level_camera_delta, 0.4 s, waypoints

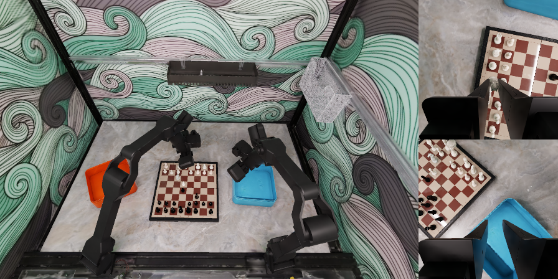R 147 715 468, -28 91 30, 74 1 67, 21. L -70 763 548, 33 94 5, 18 -1 -98, 9. Camera 867, 2 76 65, 100 -2 0

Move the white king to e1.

R501500499500500500502 L500516500501500500493
